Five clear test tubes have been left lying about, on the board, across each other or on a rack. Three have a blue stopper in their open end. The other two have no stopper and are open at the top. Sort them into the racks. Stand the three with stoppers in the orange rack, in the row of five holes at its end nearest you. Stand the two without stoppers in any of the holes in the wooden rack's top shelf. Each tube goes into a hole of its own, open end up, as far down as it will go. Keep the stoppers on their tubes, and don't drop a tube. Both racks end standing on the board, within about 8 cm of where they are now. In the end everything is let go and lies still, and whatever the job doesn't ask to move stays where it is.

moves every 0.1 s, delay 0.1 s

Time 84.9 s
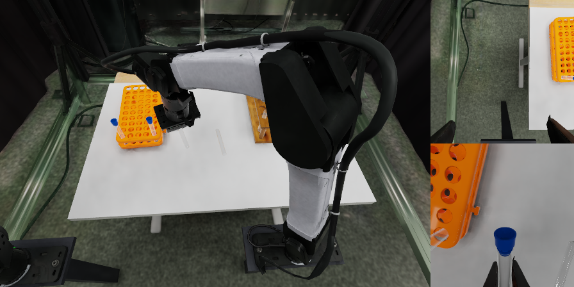C556 R477621346492594533590492542012 L381568329499590543600497508092

R492466498529496500490
R493467495529497501490
R494468493528499501490
R495471491528501501490
R494472490528502502490
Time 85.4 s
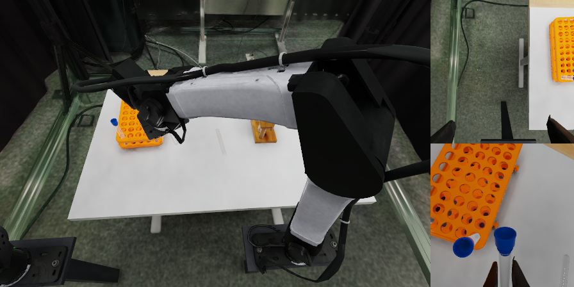C556 R469613343484577562588483545012 L381568329499590543600497508092

R495474489528503503490
R496474489528505505490
R497475490528507506490
R497476490528508506490
R497478493526510507490
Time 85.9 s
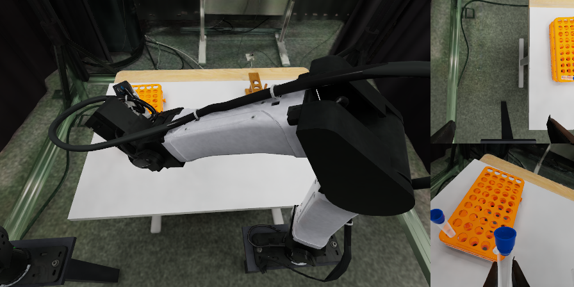C556 R460607338476550583590480538012 L381568329499590543600497508092

R498483496525511506490
R498491502523513506490
R498497504521514505490
R498498510518515505490
R497499515516516506490
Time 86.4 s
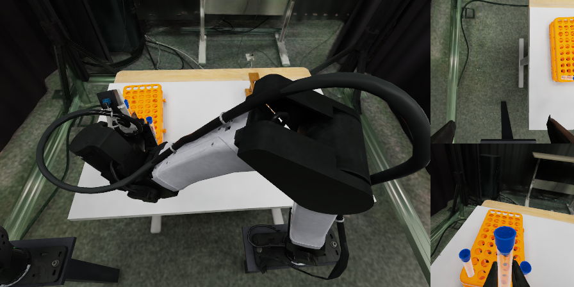C556 R452601339479517596597493522012 L381568329499590543600497508092

R496501517513515506490
R494499518509513505490
R496497514506510504490
R501498510504508503490
R505501507502506501490
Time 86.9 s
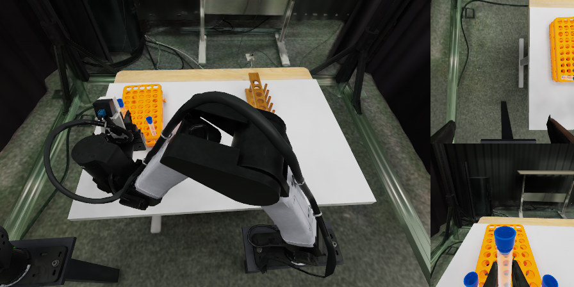C556 R447604344489503599599500511012 L381568329499590543600497508092

R506504505501505500490
R505503505501504501490
R505503505501504502490
R505503505501504502490
R505503504501504502490
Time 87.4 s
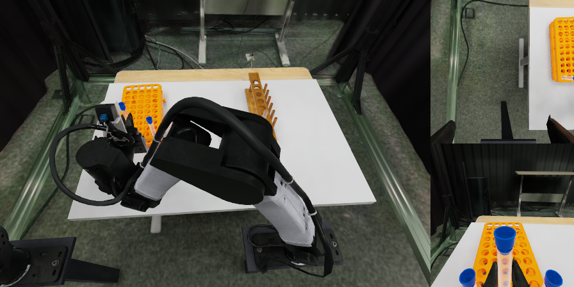C556 R447608344490503599599499510012 L381568329499590543600497508092

R505502504501504501490
R505499504501503501490
R505496504501503501490
R505495504501503502490
R505495504500503502490
